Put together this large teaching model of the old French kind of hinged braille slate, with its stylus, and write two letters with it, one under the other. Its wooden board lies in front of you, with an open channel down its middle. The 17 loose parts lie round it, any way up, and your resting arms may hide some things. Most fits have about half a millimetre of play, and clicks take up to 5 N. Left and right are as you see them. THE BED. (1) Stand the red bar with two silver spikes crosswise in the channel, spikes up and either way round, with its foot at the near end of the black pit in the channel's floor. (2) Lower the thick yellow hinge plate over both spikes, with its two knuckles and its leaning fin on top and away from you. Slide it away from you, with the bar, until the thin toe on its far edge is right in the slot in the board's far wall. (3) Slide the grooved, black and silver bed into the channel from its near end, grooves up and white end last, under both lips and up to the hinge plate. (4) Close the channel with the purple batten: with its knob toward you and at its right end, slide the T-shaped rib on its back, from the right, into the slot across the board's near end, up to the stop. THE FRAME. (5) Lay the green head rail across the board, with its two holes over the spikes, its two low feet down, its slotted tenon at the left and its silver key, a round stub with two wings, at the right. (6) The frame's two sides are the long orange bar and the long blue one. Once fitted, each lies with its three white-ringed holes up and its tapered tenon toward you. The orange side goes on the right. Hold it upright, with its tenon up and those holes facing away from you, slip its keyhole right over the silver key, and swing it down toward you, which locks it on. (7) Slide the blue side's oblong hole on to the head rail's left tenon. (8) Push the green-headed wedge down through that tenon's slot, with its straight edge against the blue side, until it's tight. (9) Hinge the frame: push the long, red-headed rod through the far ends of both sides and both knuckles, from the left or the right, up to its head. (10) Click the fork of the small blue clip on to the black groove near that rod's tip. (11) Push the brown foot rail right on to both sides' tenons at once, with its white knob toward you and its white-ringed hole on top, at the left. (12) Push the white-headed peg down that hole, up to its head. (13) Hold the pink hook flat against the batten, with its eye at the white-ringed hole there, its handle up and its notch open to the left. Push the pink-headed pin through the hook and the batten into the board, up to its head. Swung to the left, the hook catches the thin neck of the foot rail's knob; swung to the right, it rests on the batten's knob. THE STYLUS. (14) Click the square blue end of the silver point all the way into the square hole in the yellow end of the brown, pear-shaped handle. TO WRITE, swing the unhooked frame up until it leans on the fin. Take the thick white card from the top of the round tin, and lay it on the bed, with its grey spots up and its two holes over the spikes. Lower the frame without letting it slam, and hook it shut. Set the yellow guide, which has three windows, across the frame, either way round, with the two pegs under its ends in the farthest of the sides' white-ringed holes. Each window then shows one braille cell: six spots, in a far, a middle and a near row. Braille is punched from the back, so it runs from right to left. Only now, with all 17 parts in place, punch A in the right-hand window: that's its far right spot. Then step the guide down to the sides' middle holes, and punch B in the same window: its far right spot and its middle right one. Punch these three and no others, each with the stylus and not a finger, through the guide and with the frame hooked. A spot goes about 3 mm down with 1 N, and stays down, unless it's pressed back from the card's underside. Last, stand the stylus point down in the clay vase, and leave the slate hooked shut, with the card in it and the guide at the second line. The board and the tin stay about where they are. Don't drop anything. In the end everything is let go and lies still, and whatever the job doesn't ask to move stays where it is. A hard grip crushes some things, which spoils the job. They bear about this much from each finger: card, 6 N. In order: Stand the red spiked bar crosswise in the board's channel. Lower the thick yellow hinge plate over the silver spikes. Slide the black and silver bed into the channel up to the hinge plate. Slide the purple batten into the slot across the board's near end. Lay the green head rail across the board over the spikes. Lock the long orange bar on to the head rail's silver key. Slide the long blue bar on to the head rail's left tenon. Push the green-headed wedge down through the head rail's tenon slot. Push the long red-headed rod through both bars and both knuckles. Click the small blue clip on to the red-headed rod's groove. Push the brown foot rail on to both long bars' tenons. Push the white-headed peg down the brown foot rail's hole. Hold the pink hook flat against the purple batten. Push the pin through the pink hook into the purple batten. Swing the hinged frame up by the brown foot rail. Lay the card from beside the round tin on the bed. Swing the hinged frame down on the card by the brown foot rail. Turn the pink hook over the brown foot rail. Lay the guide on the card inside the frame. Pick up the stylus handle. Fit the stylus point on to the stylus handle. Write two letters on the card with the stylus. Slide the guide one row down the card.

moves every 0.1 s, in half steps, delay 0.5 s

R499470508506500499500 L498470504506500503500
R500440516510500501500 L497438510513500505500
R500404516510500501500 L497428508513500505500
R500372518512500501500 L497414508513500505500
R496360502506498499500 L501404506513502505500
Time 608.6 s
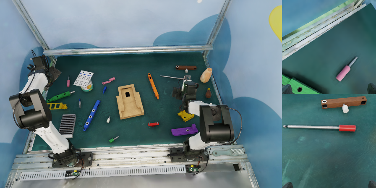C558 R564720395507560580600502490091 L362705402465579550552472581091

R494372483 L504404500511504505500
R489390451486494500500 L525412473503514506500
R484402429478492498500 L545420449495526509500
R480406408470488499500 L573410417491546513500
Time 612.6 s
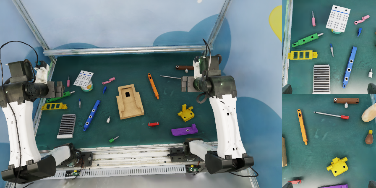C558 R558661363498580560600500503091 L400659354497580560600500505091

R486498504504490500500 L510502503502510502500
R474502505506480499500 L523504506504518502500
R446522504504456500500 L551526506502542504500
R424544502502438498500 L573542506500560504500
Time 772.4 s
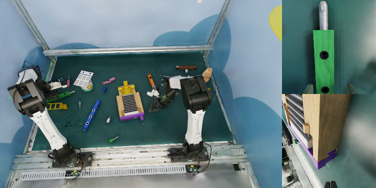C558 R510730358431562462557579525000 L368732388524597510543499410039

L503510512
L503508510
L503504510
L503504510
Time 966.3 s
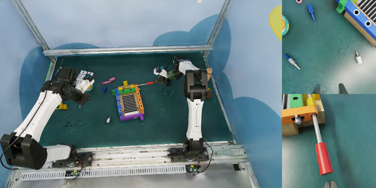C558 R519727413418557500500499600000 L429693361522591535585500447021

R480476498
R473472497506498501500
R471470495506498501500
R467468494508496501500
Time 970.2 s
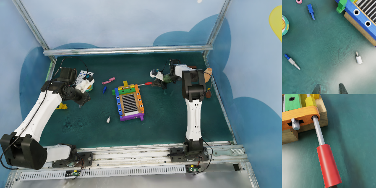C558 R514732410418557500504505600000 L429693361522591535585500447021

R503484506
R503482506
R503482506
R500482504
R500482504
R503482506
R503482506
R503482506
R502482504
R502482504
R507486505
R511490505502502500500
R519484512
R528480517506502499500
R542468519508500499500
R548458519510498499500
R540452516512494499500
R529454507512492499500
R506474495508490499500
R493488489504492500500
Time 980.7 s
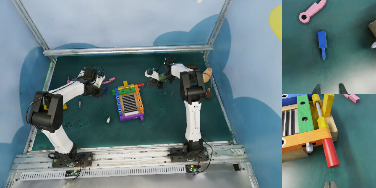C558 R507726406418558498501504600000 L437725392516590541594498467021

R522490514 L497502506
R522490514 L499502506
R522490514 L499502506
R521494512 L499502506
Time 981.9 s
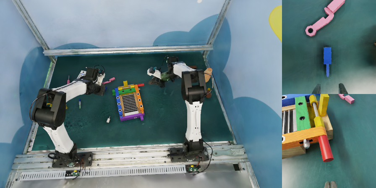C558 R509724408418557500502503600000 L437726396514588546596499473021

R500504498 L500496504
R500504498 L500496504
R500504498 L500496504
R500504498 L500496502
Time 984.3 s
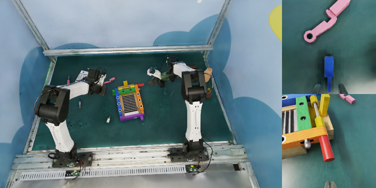C558 R509724408418557500502503600000 L438731400514587548597499474021

R500504500 L499522488
R500504500 L498520486
L496520486
L496520486
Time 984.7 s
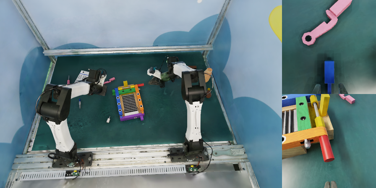C558 R509724408418557500502503600000 L438733401514586549597499474021

L496520486
L496520486
L496520486
L496520486
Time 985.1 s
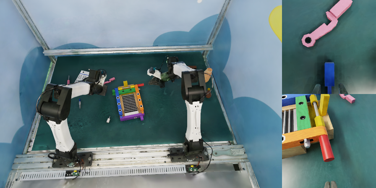C558 R509725408418557500502503600000 L438733402514586549597499474021

L498520486
L496520486
L496520486
L496520486
L498520486
L496520486
L496518486
L496516486
L498514486
L498514486
L496514486
L496514486
L496514486
L499514488
L497514488
L497512488
L497506494498500500500
L500500500500500500500
L500502498
L500504496
L499508494
L497510490498500500500
L496512486
L496516484494500501500
L496514486
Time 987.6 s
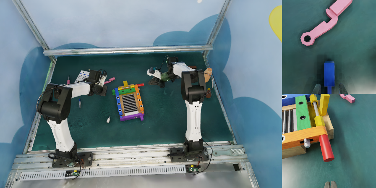C558 R509725408418557500502503600000 L438734402514586549597499474021

L497512488
L497512488
L499512488
L499510488
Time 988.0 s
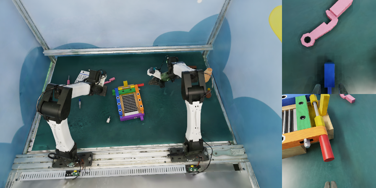C558 R509725408418557500502503600000 L438734402514586549597499474021

L499512488
L497512488
L497512488
L497512488
L499512488
L499512488
L499512488
L499512488
L499510488
L499510490
L499506492
L499506494
L499506494
L499506494
L499506494
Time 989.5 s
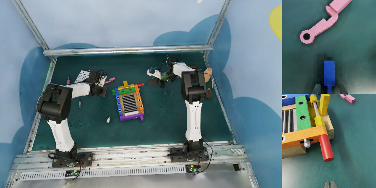C558 R509725408418557500502503600000 L438735401514586549597499474021

L499506494
L499506494
L499504494
L499504494
hold
L500500498500500500492
L502498500500500500492
L502498500500500500489
L500498500500500500490
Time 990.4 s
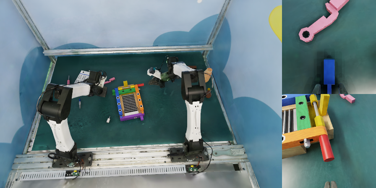C558 R509725408418557500502503600000 L438736400513587548597499474021

L500498500500500500493
hold
hold
hold
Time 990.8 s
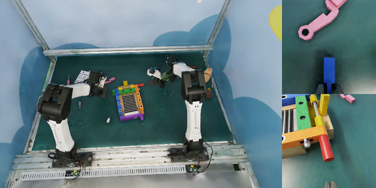C558 R509725408418557500502503600000 L438736400513587548597499474011

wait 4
R491492493494506497514 L501470512506500499498
R482482486485510494507 L505444524514500496498
R469460475468524485507 L505438509512500499498
R457438460455536477500 L504434496510502499498
R448410449442552468507 L512410483520508502498
R452394445435566463505 L519396470531512505498
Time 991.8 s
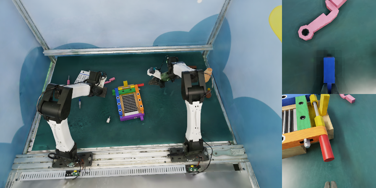C558 R509725408418557500502504600002 L438736400513587548597499474004

R460394446434580463507 L538382458548522513498
R468398449433588461505 L550370460566530517498
R475394456438596465508 L566354477587534519498
R475386460444600468506 L576340492599532517498
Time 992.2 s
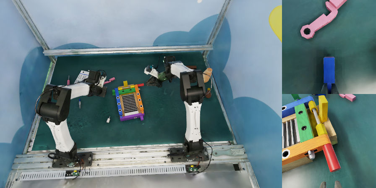C558 R504721405421561498512519597011 L438733399514587548597499474004

R481380460449606474508 L583330503608526512498
R485376459453610477505 L583322505609522506498
R490372461460612482508 L577334504604514498498
R494370460464614488506 L571342502600508493498
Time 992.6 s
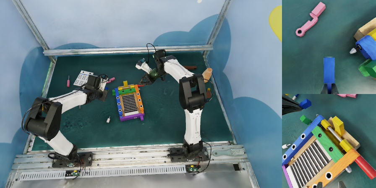C558 R495706395431573499545544578019 L444720388517578560592509462004

R500388468473604491506 L566354501591502486498
R505406473477592494500 L564366499584498481498
R509442489488570497500 L559382507572494476498
R508468503498550498500 L556390512563494471498
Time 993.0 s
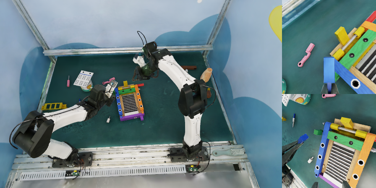C558 R488689389442581506577552536029 L458705382527550582581534453004

R505494511502532498500 L538404518551492472498
R502496516508520499500 L530410519543492473498
R502498516510512499500 L511420513532494476497
R498496516512508499500 L498438504524494481497
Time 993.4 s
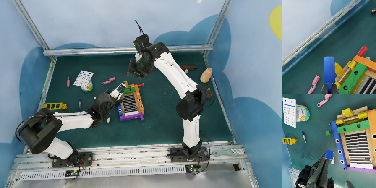C558 R484674384450585516585552492035 L472694380534519592578549461004

R500490514514506498500 L494446501519496486497
R501490510512506499500 L496454500515496488497
R503492510512506499500 L498460500513498489497
R503490512512504499500 L498462500513498490497
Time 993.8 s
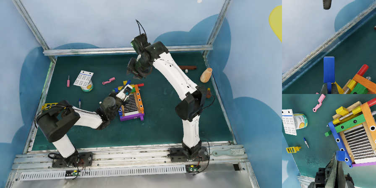C558 R485674383454587518584550477035 L479692382534503594580551469004

R501486512514504498500 L498462500513498490497
R501482512514504500500 L498464500511498491497
R501482512514504500500 L498464500511498491497
R501482512514504500500 L498466500511498491497
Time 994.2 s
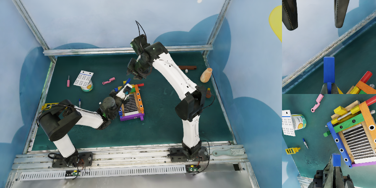C558 R485675383454587518584549475035 L479689382533498594582550472004

R501482512514504500500 L498466500511498491497
R501482512514504500500 L498466500511498491497
R501484510514504500500 L498466500511498491497
R501484508512502501500 L498466500511498491497
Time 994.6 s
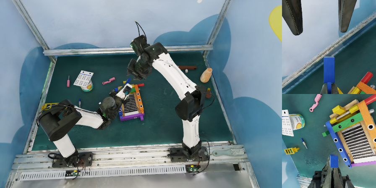C558 R485676383455588517584548475035 L479689382533498594582550472004

R500484504508502501500 L500468500509498491497
R500488504 L500476500507500493497
R500490502 L502482500506500495497
R500490502 L502486500
R500490502 L502488500
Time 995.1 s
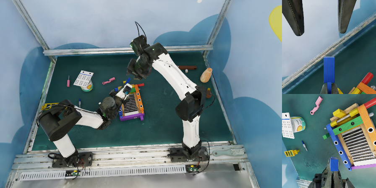C558 R485675384456587521584549475035 L479688382533496594582550473004

R500490502 L502490500
R500490502 L502492500
R500490502 L502492500
R500490502 L502492500
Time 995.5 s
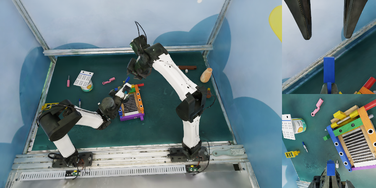C558 R485675384456587522584549476035 L478686382532493594584549475004

R500490500 L502492500
R500490500 L502494500
R500490500 L502494502
R500490500 L502494502
R500490500 L502494502
R500490500 L502496502
R500492500 L502494502
R500496502 L502494502
L502496502
R496506502 L500498502
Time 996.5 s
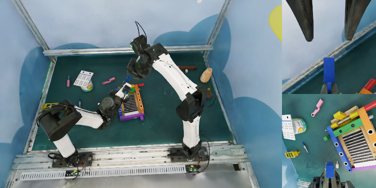C558 R485675384456587523584549476035 L478685382532492594584548475004

R494514503498502500500 L496500502
R492522503 L496500502
R488528503498504498500 L496502502
R487528506 L500504500
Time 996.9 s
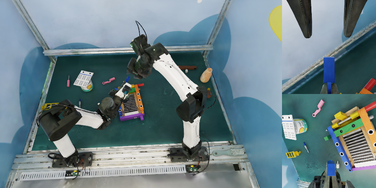C558 R485674384456586523584549476035 L478685382532492594584548476004

R487526506 L500504500
R487526510 L500506500
R491528509 L500506500
R491522509 L500506500
R491522509 L500506500
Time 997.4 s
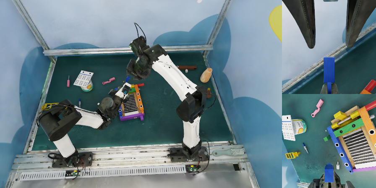C558 R484676384456587523583549475035 L478685382532491594584548476004

R491522509 L498506500
R491526507 L500506500
R492528505 L500506500
R492528505 L498506500
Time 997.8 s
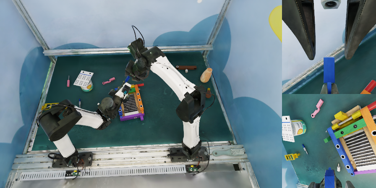C558 R482679385456587524583549475035 L478684382532491594585548476004

R494524505 L498506500
R496524504 L498506500
R498524504 L498506500
R498524504 L498506500
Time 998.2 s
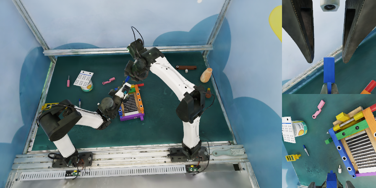C558 R481680385455586525583550475035 L478684382532491594585548476004

R498522504 L498506500
R498522504 L498506500
R498522504 L498506500
R498522504 L498506500
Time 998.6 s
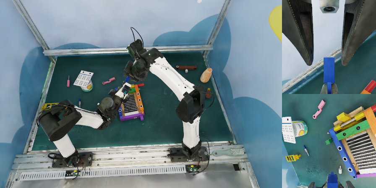C558 R481680386455586525583551475035 L478684382532491594585548476004

R498522504 L500504500
R498522504
R498522502
R498522502
R498520502
R498514502
R498512502
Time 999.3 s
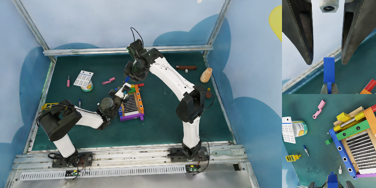C558 R481680386455586525583551475035 L478685382532491594584548476004

R498512502
R500512502
R500512502
R498510502
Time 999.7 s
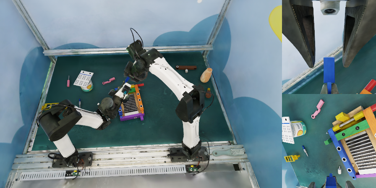C558 R481681386456586525583550475035 L478685382532491594584548476004

R500508502
R500508502
R500506502
R500506502
R500506502
R500506502
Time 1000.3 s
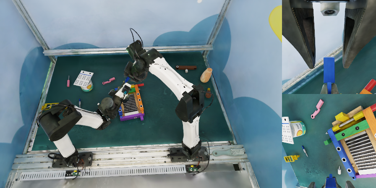C558 R481682386456586524583549475035 L478685382532491594584548476004

R500506502500500500492
R500506502500500500492
R500504500500500500484
R500500500500500500484
R500500500500500500486
R502500500500500500490
R502500500498500500491
R502502498498500500492
R502502500498500500495
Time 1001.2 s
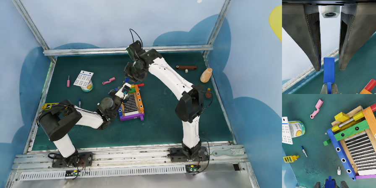C558 R480683386456587524583549474019 L478685382532491594584548476004

R502500500498500500495
hold
hold
hold
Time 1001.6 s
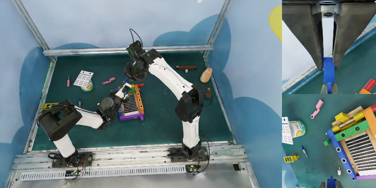C558 R480683386456587524583549475011 L479685382533492594584548475004

hold
L498492500502498498514
L498486500504500496512
L498486500504500496509
R500496496 L498486500
R500494498 L497476492505500493500
R500494498 L496466484507500491500
R500494498 L493470473507500493500
R500494498 L488474463505500493500
R502494500 L481480458505500493500
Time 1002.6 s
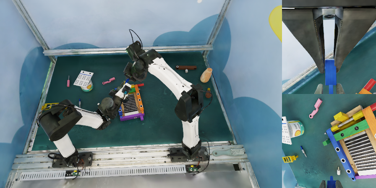C558 R480684386456587523583549474011 L478685382533492594584548475015

R502494502 L481486458504500496500
R492490515508500497490 L472502479500504496500
R481488528513498494490 L462512498496508498500
R464502552521494488490 L446542524486518500500
R453522564524488479490 L436570543476526499500
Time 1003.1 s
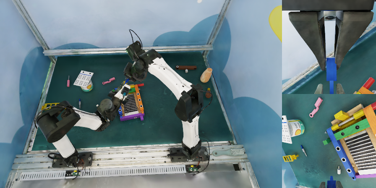C558 R480684386456587522583549474012 L477685379533491594584548475015

R447546566529482469490 L434588538463536494500
R449558566532478460490 L440598523454544489500
R462578555536474448490 L441606496448548482500
R469588546540470439490 L441608478443550474500
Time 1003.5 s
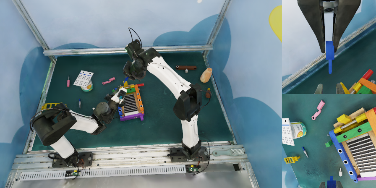C558 R478683389456586525583549475012 L472688377533494594584548474015

R468592524541466437490 L449598457442548466500
R457582513543462439490 L456582447445546462500
R452560501537466454490 L479558442456540465500
R445546496533472468490 L494540446464534470500
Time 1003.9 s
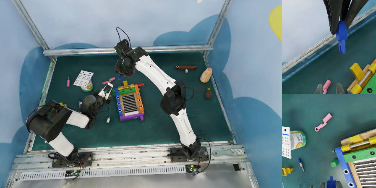C558 R468690400464588532590541488012 L454698387539507592583540462015

R460524502524482483490 L513524458475528479500
R475506509519490494490 L519516470484522486500
R491502513516496496490 L518514478489514493500
R499508512511500495490 L512514483491510495500
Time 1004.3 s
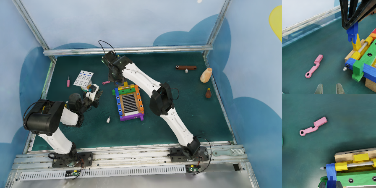C558 R461707401483590540599514509012 L439711385552522582581516444015

R501498510510500497490 L509512487492506497500
R499488510510500499490 L509512487494506497500
R501490508508500497490 L507512489494506497500
R503490508508500497490 L507512489494506499500
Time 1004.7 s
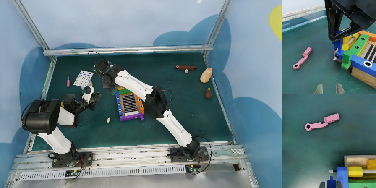C558 R454713399486588546598505521012 L438714381562523575576503435015

R503490508508500497490 L507510489494504499500
R503490508508500497490 L505510489494504499500
R503490508508500497490 L505510489496504498500
R503490508508500497490 L505508489496504498500
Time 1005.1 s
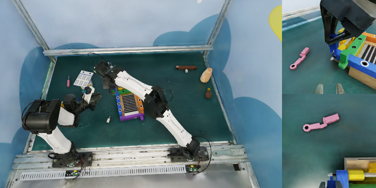C558 R454715399486587547598504521012 L439714380564524574575501434015

R501492506508500497490 L505508489496504498500
R500492504 L505508491496504498500
R500494500 L505508491496504498500
R500496498 L505508491496504498500
R498496496 L505508491496504498500
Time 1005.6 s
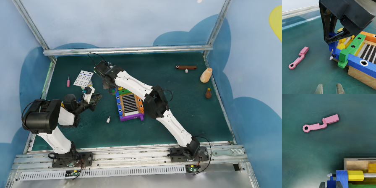C558 R454714400487587547598503521012 L439714380564524573575501434015

R498496496 L505508491496504498500
R498496496 L505508491
R498496496 L503508492
R498496496 L503506494
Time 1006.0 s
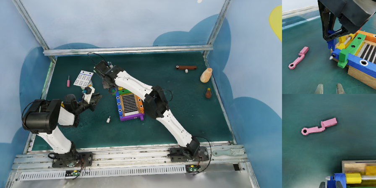C558 R454714401488586550598502521012 L439714380564524573575501434015

R498496496 L502504498
R498496496
R498496496
R498496496
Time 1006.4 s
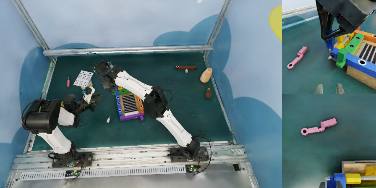C558 R454714401488586550598502521012 L439715380565524572574500433015

R498496496
R500496498
R500496498
R502496498
R500492500
R500492500
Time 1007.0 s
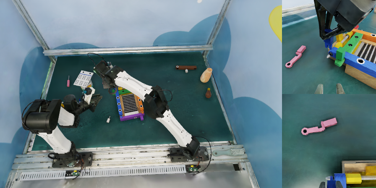C558 R454714400488586550598501521012 L439715379565525572574499433015

R500488500
R500488500
R500494500
R502500498500498500490
